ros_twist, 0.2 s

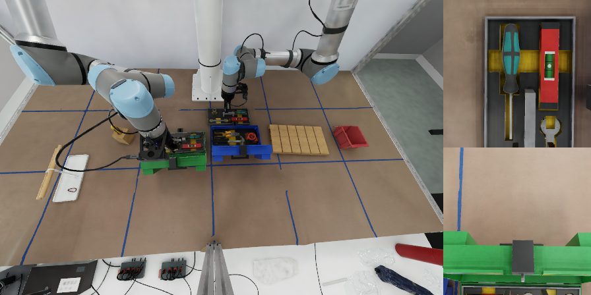R 604 -176 242, -1 0 -100, 4 -100 0, 35. L 264 97 81, 0 0 -100, 100 0 0, 31. Camera 856 -3 807, -42 7 -91, 6 100 5

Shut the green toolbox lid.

right_twist: {linear: {x: 0.009, y: 0.001, z: -0.008}, angular: {x: 0.01, y: 0.00, z: -0.01}}
right_gripper: {position: 0.036}
left_twist: {linear: {x: 0.000, y: 0.000, z: 0.000}, angular: {x: 0.00, y: 0.00, z: 0.00}}
left_gripper: {position: 0.031}
